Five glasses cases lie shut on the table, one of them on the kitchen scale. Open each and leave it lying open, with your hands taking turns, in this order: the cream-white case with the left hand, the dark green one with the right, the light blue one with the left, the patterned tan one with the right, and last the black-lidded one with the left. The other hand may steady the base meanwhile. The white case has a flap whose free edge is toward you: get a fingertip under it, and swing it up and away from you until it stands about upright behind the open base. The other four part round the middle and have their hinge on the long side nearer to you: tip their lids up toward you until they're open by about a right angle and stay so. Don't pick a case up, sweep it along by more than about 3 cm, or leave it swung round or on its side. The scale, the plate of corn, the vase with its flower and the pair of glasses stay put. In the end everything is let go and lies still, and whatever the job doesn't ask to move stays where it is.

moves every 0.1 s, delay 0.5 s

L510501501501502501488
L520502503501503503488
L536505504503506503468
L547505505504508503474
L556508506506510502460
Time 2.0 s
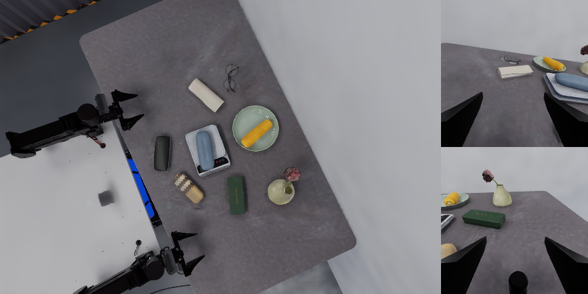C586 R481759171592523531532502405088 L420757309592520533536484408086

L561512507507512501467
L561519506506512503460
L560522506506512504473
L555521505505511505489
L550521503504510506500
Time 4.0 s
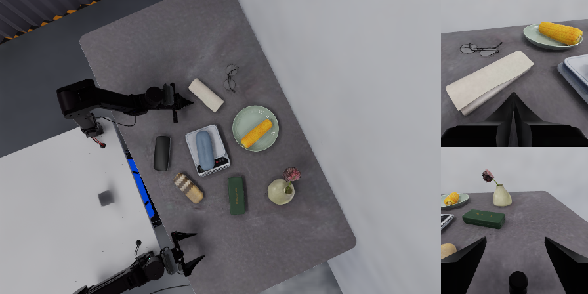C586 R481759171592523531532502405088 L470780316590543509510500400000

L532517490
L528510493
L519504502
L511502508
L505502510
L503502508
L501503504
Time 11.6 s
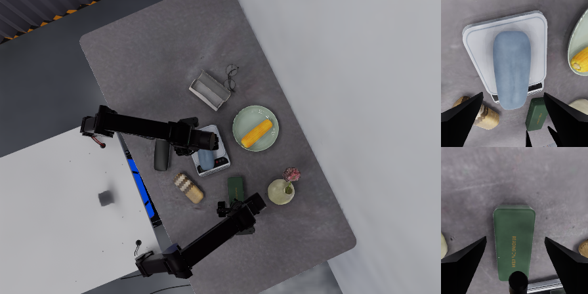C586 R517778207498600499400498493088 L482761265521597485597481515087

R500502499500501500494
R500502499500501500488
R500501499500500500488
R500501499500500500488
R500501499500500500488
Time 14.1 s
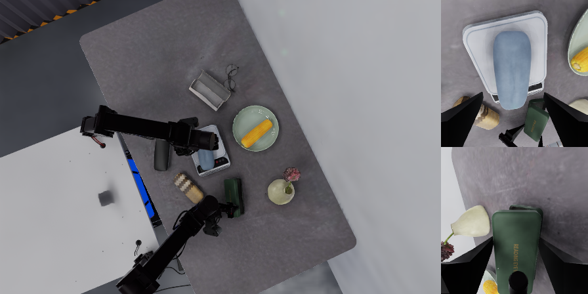C586 R513776205578562503438579495067 L482761265521597485597482515087

R501499505
R500499505
R500499504
R500499504
R500498503
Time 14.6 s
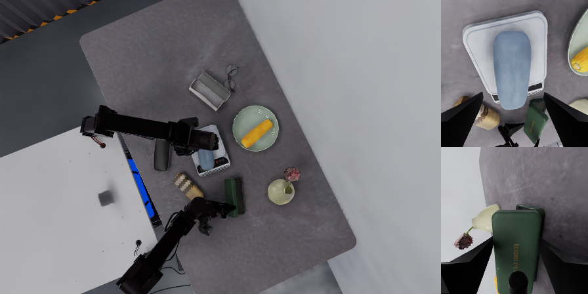C586 R512775205587548504452588497067 L482761265521597485597482515087

R500499503
R500499502
R500499502
hold
hold
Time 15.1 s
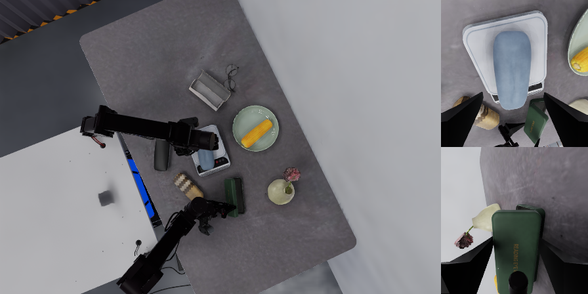C586 R512775205588548505452588496067 L482761265521597485597482515087

R498498500500500500514
R496497500500500500509
R492494497499501506505
R490494494498502513500
R494497495496502525512
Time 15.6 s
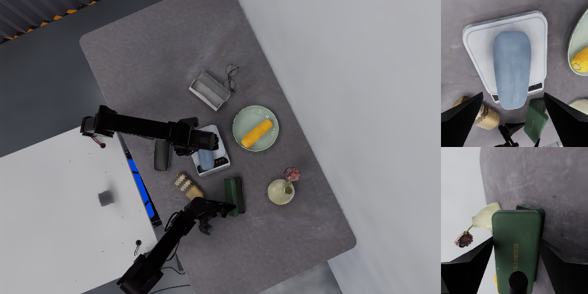C586 R512775206587548506452588496068 L482761265521597485597482515087

R498503494495501535512
R501514491494501537507
R502523490493501535500
R495522491493500527500
R489514492495500519500
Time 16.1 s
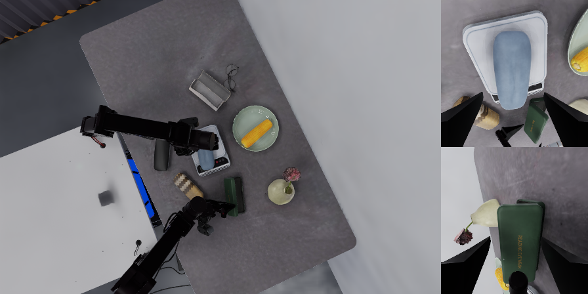C586 R510771208580560508440580498080 L482761265521597485597482515087

R478502493496500514500
R472494492496501513500
R468491491496501513500
R467491491496501513500
R477494492496501511500
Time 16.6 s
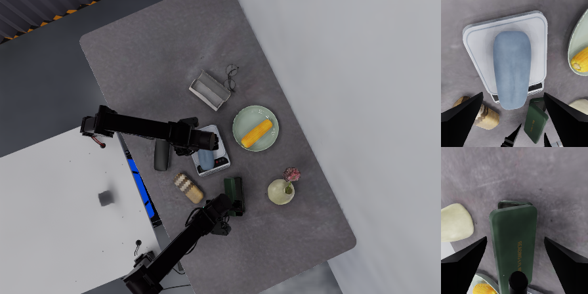C586 R511777207545589505411545494087 L482761265521597485597482515087

R487496493497501509500
R495494493497501506500
R498491493497501503500
R498482493496501502500
R497475493497501501500
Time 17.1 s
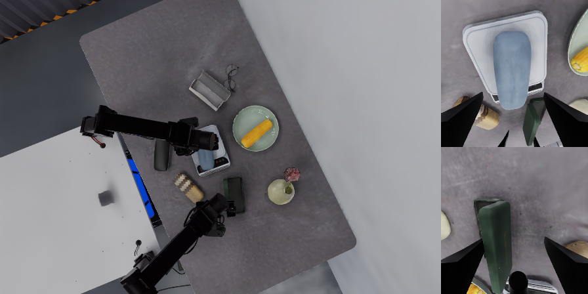C586 R498774207527596504404528493087 L482761265521597485597482515087

R497482493497501501500
R497493493497501501500
R498500493496501501500
R499500494497501501500
R499500494497500500500
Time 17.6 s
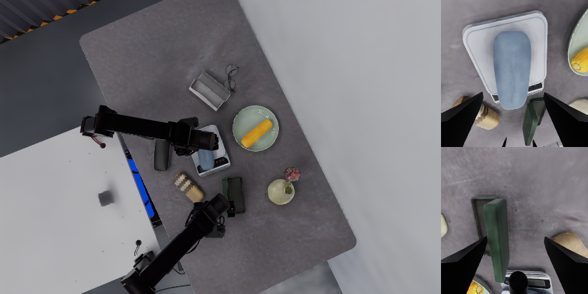C586 R498767207523597504403523494087 L482761265521597485597482515087

R499500494497500500500
R500500495
R500500496
R500500498
hold
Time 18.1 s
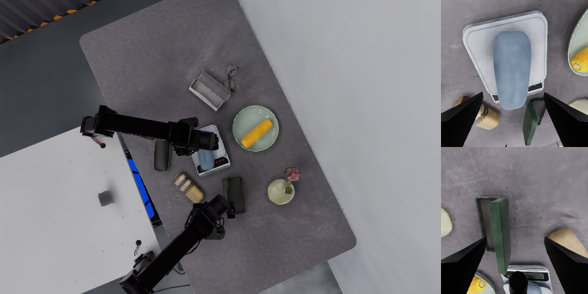C586 R497765206523597504403523494087 L482761265521597485597482515087

hold
hold
R490499505498493504500 L503509499499499507500
R479498510496486508500 L505518499498499513500
R462503519494475515500 L502526499498499513500
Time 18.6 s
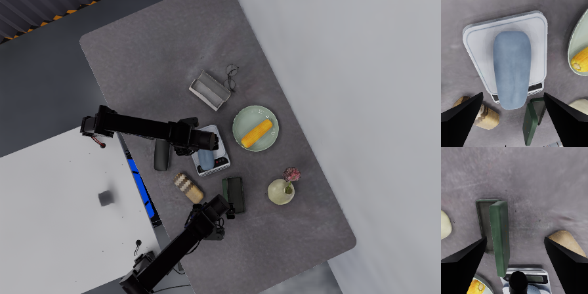C586 R497765205523597501403523494087 L482761265521597485597482515087

R451510523492468519500 L496526499498499511500
R446515525491464522500 L499516498498500505496
R447515524491464522500 L500512498
R458510518493471518500 L500508500
R467505513495478514500 L501505500
R482501505497488508500 L502501500499499499494
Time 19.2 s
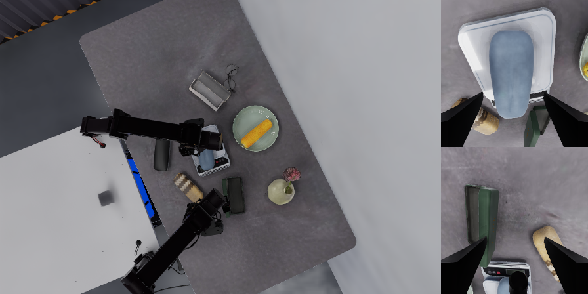C586 R486766211509600498406508467087 L483768264508598484599494516087

R491501501499495504500 L501501500499499500494
R497500499 L501500500499500500488
R498500500 L501499500499500500488
R498500500 L499501500499500500488
R498500500 L499502500500500501488
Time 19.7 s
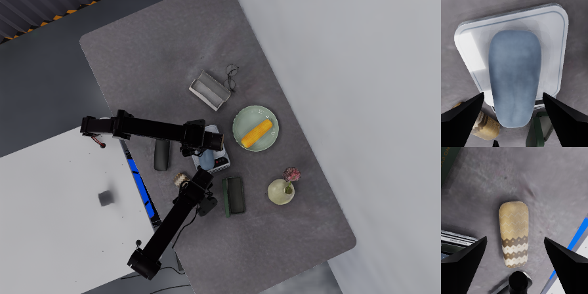C586 R469770220488598488429483432087 L483771264507598484599496516082

L500501500500500500488
L500500500500500500490
L500501500500500500494
L500500500500500500494
L500500500500500500494
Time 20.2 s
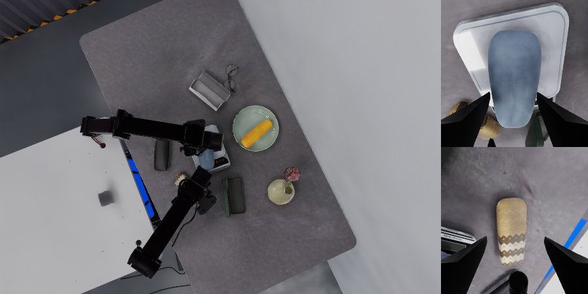C586 R469770220487598487429482431087 L484771264507598483599496516065

L502496500501500493504
L504492500502500486500
L504489500504500477500
L505486499506500470500
L506485499506500466500
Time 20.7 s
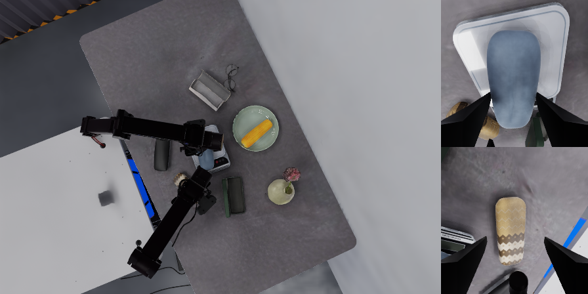C586 R469770220487598487430482431087 L483771264507598483599496516064

L507485498506500465500
L505486498505500466500
L504486498505499466500
L503489498504500472500
L502491498504500478500
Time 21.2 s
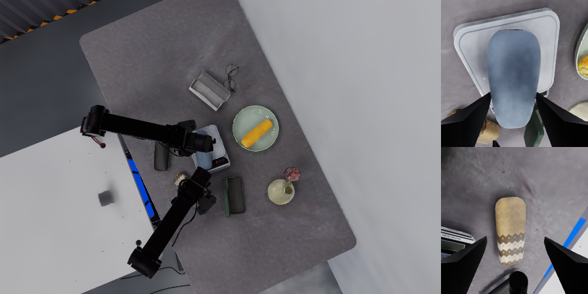C586 R469770220487598487430482431087 L480769264537592488593465515064

L503492499503500486500
L504492500502500492500
L505493501501500496500
L504494501
L503495501
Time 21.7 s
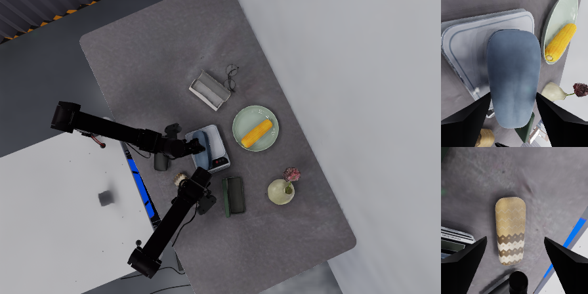C586 R469770220487598487430481432087 L478767263571570493570430512064

L503495501
L502496501
L502496501
L501497500
L501498500
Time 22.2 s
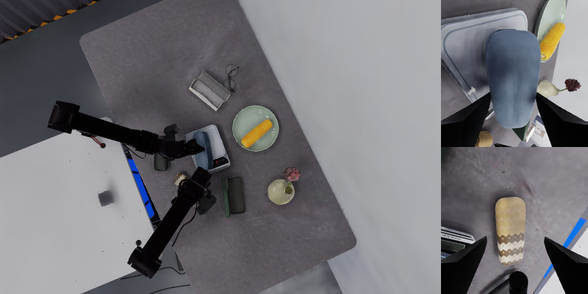C586 R469770220486598487430481432087 L479766263574567494567426511064

L501498500
hold
hold
L499498499500500500515
L497496499500500500515
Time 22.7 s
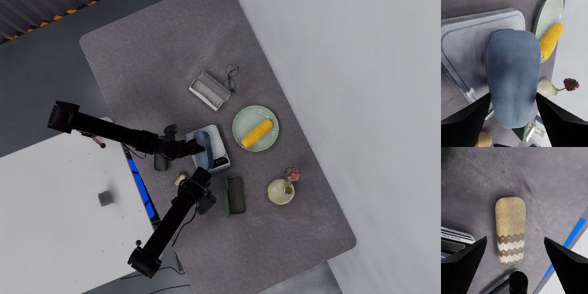C586 R469770220487598487430481432087 L479765263575566495566426510064

L493495498498500507511
L489496498497500514500
L490502498495500527510
L492508499493500537510
L493521500493501540506
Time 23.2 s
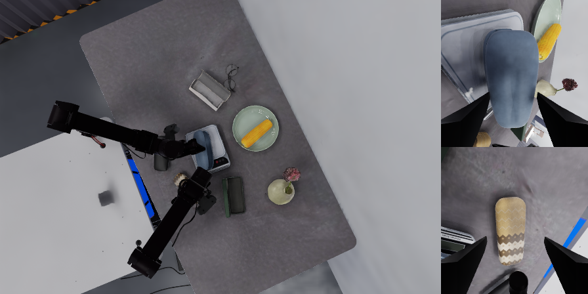C586 R469770220487598487430481432087 L479764263576565495565425511077

L490531501494501538500
L486529500495500528500
L482523498496500520500
L477507495498500511500
L473497495499500506500
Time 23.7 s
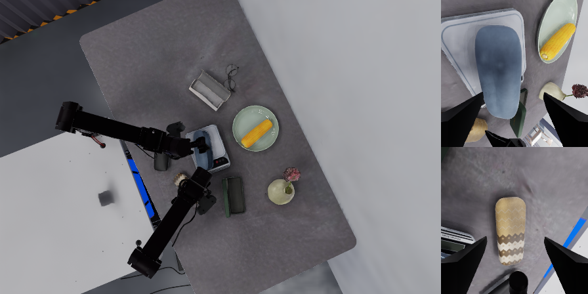C586 R469770220487598487430481432087 L482762263546588490588456515087

L470491494499499504500
L472490495499499503500
L471495496499499504500
L470498496500499504500
L470500495500499504500
